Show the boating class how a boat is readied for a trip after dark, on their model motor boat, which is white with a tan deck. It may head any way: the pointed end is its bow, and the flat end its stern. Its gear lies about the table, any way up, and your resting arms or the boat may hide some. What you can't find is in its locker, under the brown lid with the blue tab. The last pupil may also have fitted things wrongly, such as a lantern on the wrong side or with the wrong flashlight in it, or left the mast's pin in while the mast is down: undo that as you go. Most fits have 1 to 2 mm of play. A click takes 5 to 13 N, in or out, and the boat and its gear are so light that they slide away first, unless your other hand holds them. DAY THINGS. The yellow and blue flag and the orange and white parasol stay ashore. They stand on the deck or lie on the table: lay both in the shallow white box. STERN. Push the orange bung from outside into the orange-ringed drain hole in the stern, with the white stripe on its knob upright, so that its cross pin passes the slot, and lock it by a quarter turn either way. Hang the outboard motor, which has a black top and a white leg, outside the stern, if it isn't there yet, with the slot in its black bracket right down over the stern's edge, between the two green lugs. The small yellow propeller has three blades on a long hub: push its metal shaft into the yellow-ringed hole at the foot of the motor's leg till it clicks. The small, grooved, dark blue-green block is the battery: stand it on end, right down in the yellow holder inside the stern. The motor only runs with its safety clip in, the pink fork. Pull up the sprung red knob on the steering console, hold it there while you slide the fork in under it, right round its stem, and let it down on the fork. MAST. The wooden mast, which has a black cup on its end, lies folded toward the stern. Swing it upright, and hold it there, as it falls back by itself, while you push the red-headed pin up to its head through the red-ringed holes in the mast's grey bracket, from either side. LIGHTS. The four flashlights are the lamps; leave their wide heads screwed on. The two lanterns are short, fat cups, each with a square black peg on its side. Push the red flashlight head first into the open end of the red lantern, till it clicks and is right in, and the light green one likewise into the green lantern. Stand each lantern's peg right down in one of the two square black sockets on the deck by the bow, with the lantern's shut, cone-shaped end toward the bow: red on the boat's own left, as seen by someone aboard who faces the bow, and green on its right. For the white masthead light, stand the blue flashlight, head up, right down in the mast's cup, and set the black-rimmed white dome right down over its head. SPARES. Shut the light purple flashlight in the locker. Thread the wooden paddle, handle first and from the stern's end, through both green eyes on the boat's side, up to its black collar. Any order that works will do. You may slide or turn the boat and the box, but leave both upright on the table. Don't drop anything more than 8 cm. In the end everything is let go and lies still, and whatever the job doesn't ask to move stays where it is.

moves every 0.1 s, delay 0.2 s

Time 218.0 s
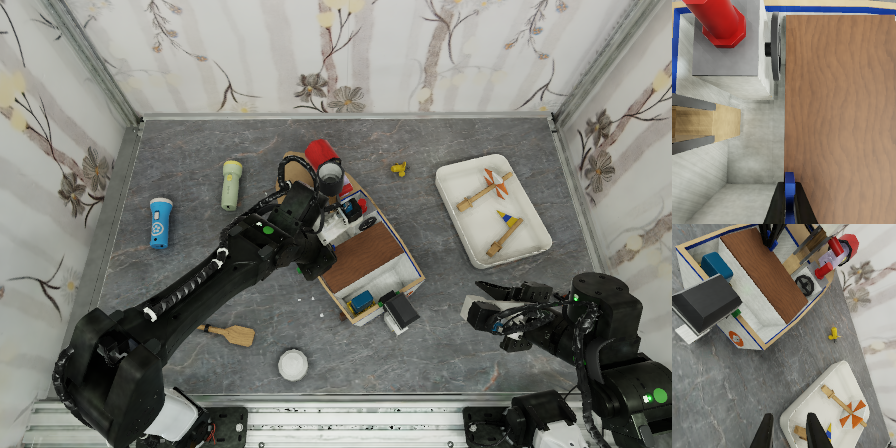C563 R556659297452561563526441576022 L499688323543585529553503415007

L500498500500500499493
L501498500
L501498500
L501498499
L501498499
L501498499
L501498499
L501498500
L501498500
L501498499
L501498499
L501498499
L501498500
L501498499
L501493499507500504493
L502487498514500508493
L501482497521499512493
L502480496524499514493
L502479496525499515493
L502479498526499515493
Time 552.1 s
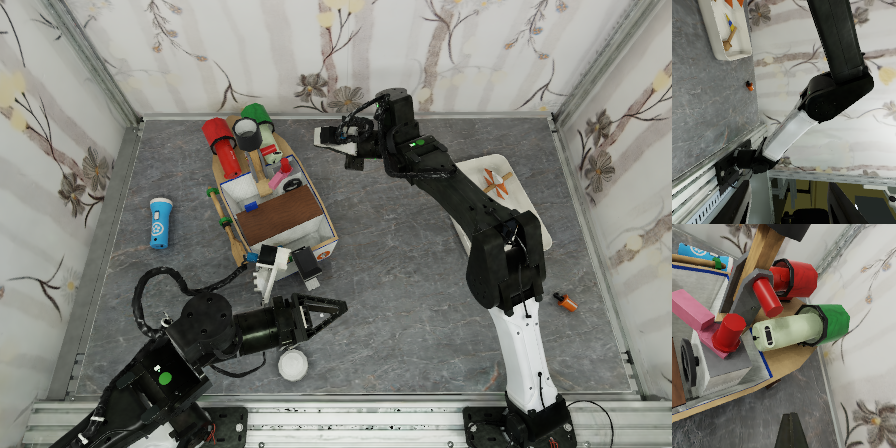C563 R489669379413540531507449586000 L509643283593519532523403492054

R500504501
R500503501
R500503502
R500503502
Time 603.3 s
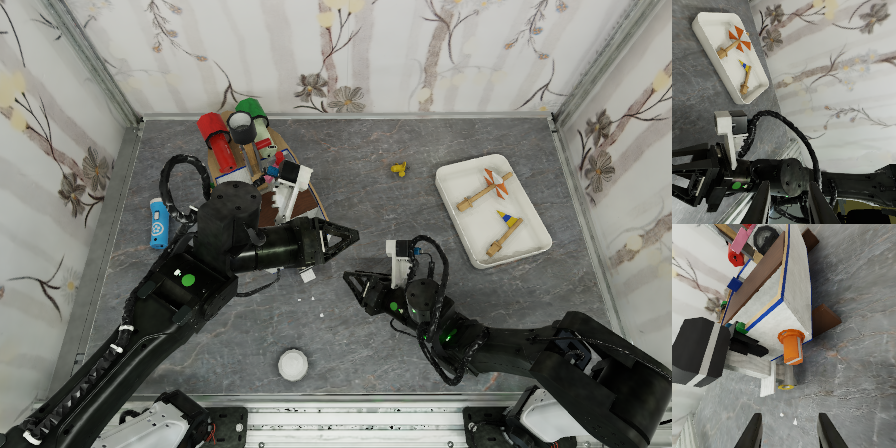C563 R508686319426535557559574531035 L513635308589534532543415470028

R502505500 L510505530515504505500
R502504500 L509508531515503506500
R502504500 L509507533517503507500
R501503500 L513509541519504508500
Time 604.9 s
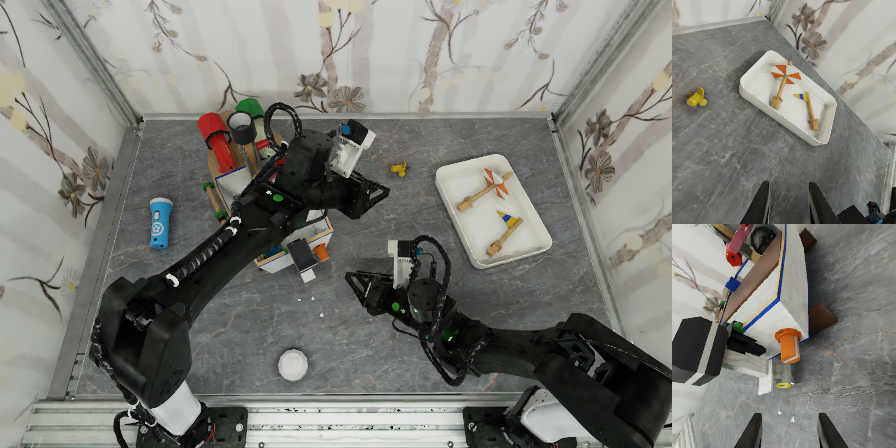C563 R508686319426536557560574530035 L528663344581546536557456431028

L505524540520504511500
L504523538519504511500
L503526538519504512500
L502528538519504512500
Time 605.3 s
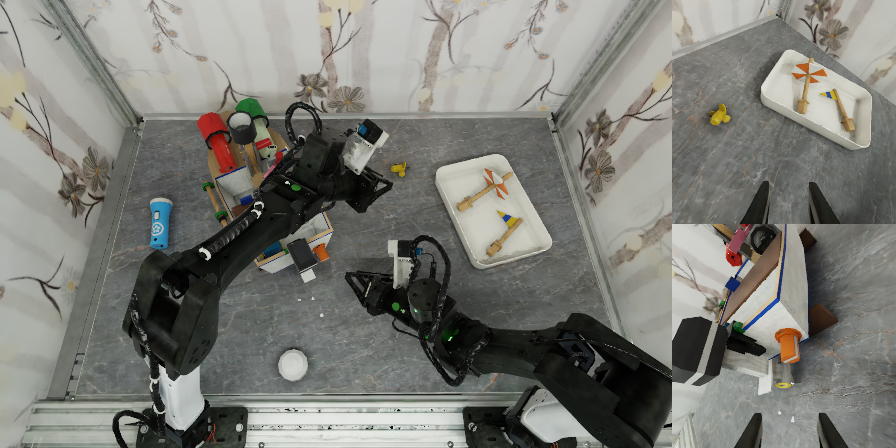C563 R508687319426536557560574530035 L530673354577549540557473422028

L501526536518504511500
L500528536518504511500
L500530536519504512500
L500527534518504511500
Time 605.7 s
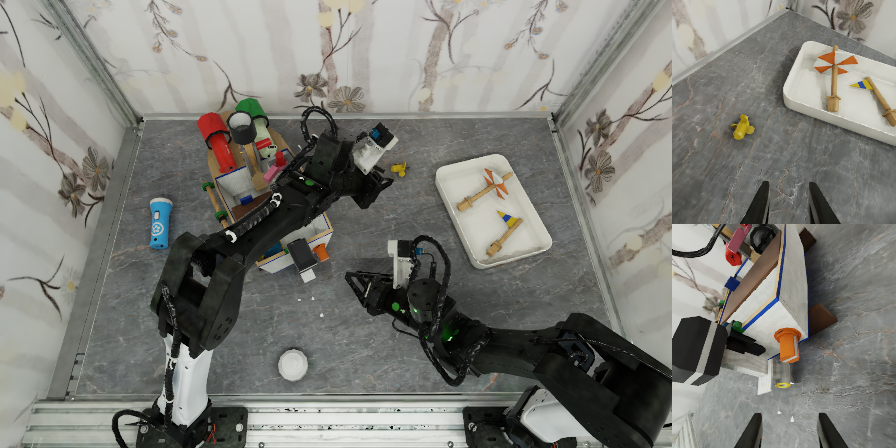C563 R508687319427536557560574530035 L531683364574551544555492417028

L499529533517504511500
L498527530516503511500
L497524529516503510500
L496519524513502508500
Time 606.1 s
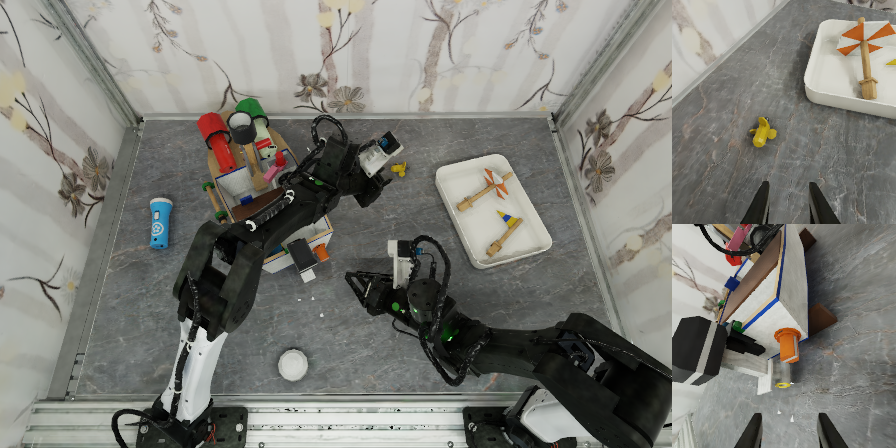C563 R508687319427536557560574530035 L532694372570553548551510415028

L498516521511502506500
L500513519509502504500
L501511517507501503500
L501512515506501503500
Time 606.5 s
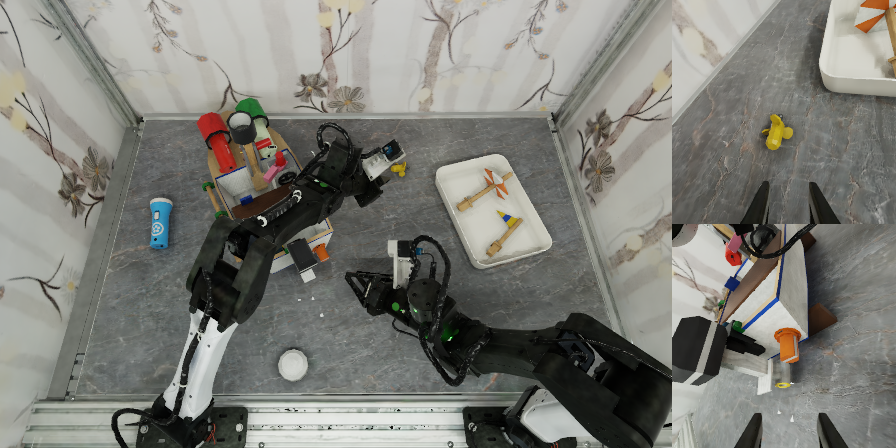C563 R508687319427536557560574530035 L532700378567553552548523415028

L501511512504501503500
L501511511504501502500
L502512510504501502500
L502513510503501502500
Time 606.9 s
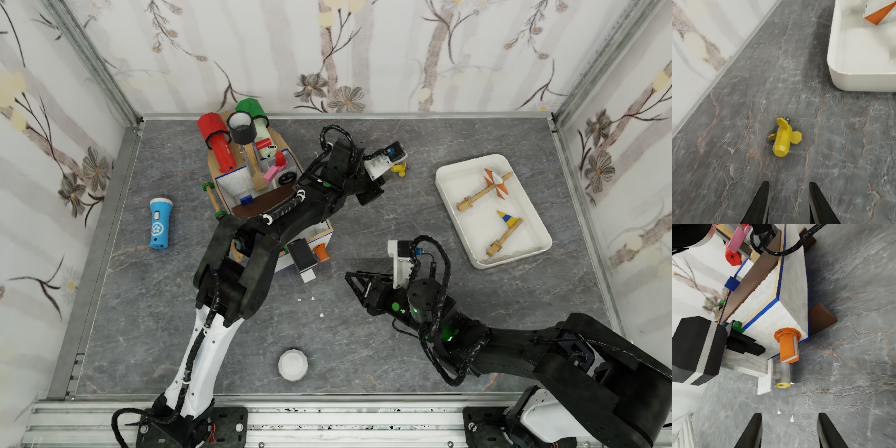C563 R508687319427536557560574530035 L532703381567552554546528416028

L502512509503500502500
L501508507
L500506505
L499505505
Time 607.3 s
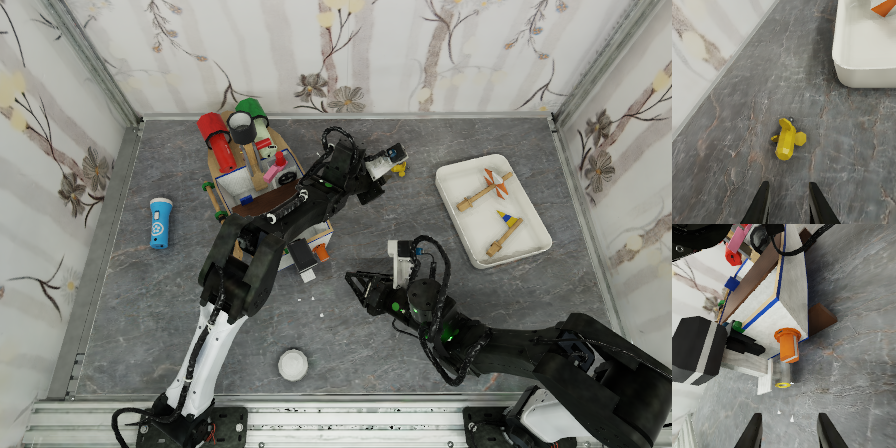C563 R508687319427536557560574530035 L533705383566552555545531416028

L499505505
L500505504
L500505503
L500504502
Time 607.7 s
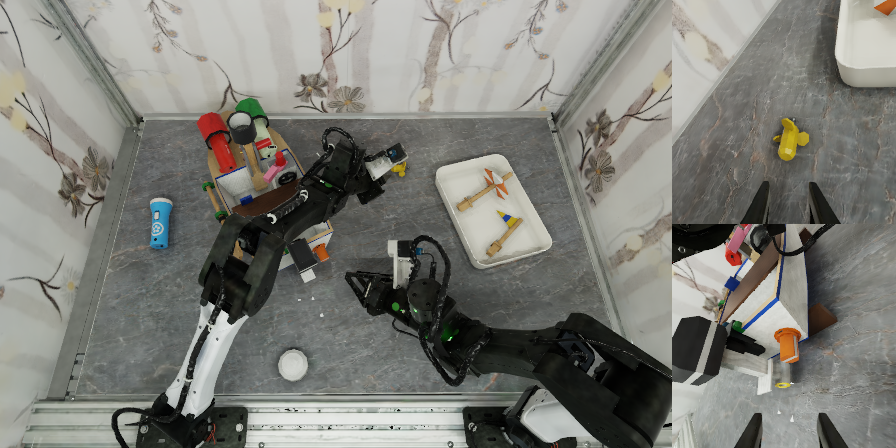C563 R508687319427536557560574530035 L532705383566551555545532417028

hold
hold
L500498501
hold
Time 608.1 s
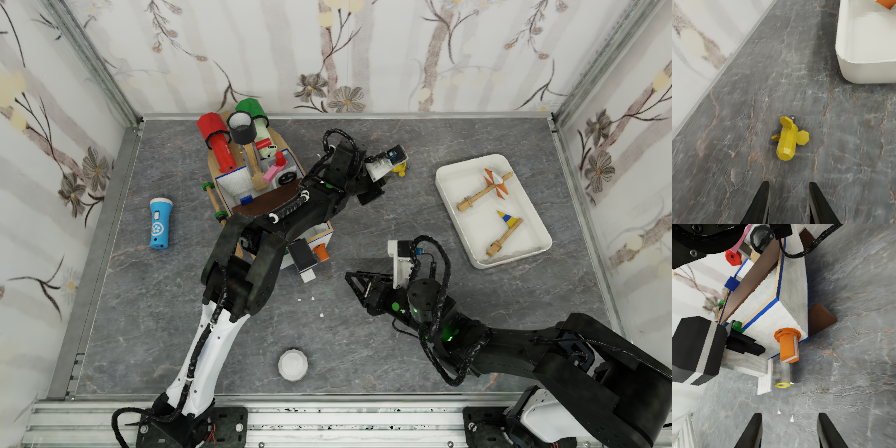C563 R508687319427536557560574530035 L533707384566552555545532417028

hold
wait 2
L505505506501501498500
L510509510502501497500
L512513512503501496500
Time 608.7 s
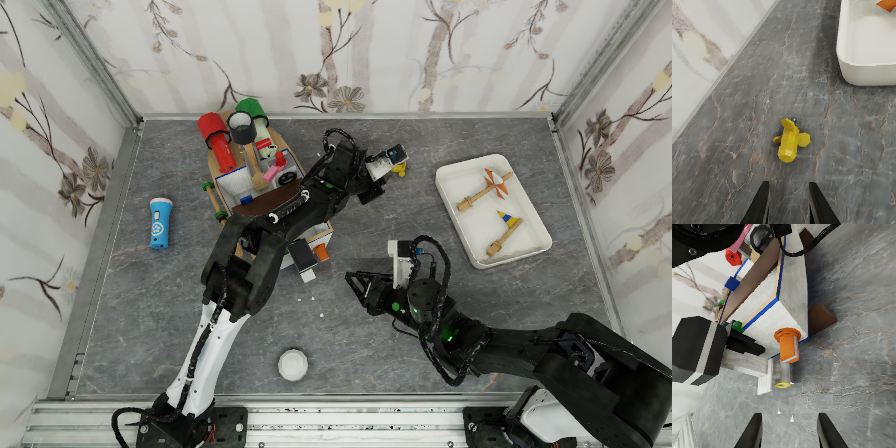C563 R508687319427536557560574530035 L533706384566551556545533417028

L510513508501501497500
L510509505
L511502505
L511499504
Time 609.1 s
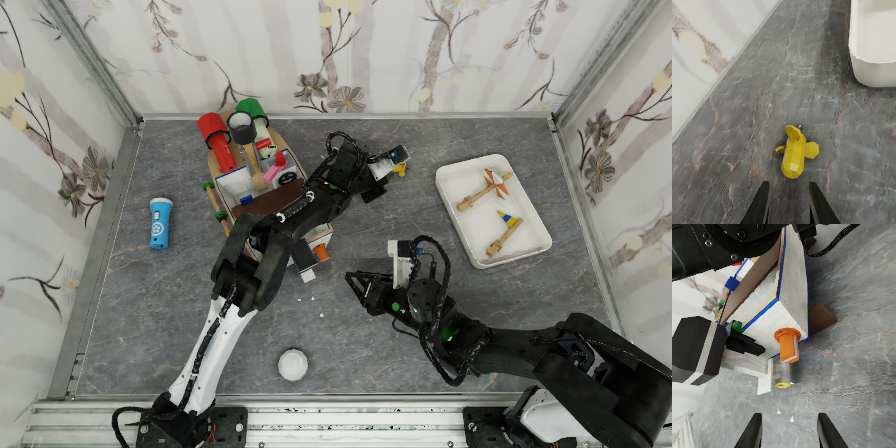C563 R508687319427536557560574530035 L535711388567548557545534418028

L509503503
L508508501
L507512500496500500500
L506514498496500501500
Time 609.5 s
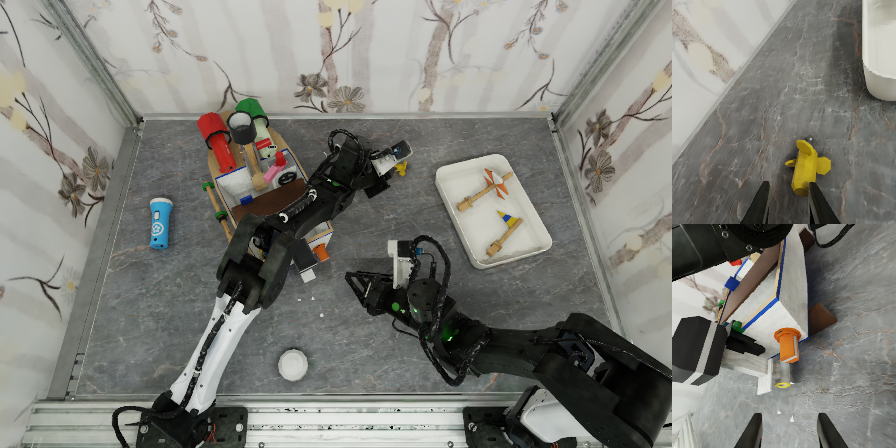C563 R508687319427536557560574530035 L538709392568545559546536419028

L505512495496501501500
L504510494496501501500
L503508494496500501500
L504507494496500500500
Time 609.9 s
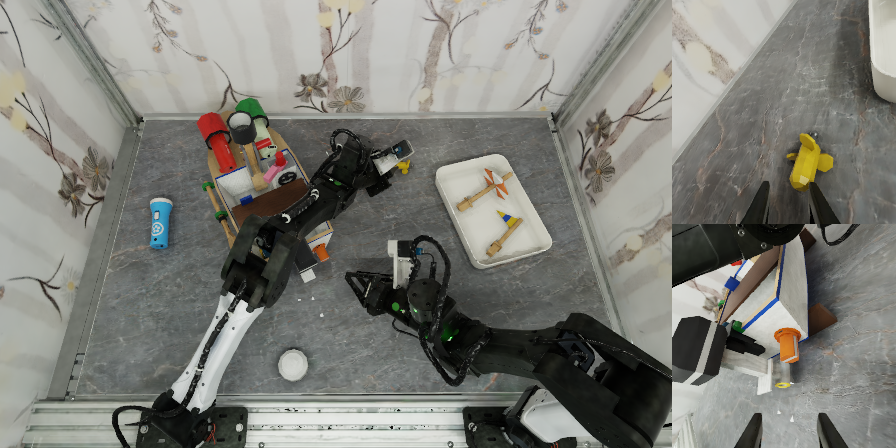C563 R508687319427536557560574530035 L538711393568545559546536419028

L503506494496500500500
L503506494496500500500
L503506495497500500500
L502505496
L501504498
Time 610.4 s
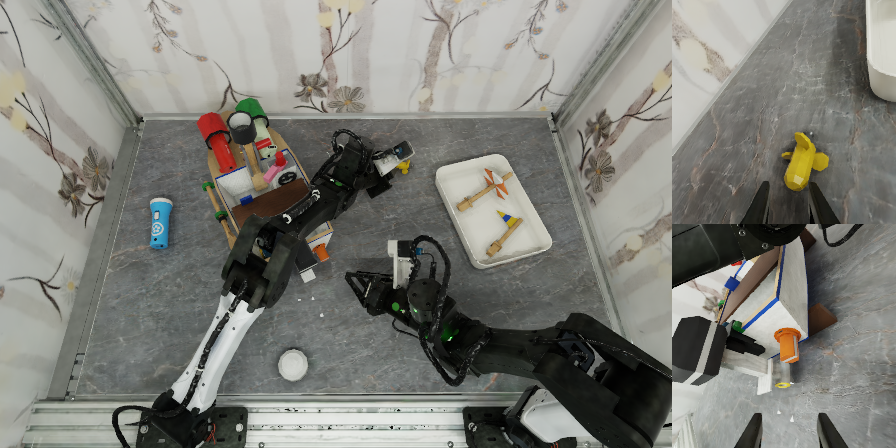C563 R508687319427536557560574530035 L539712393568546558546535418028

L499503499
L499502500
L499502500
hold
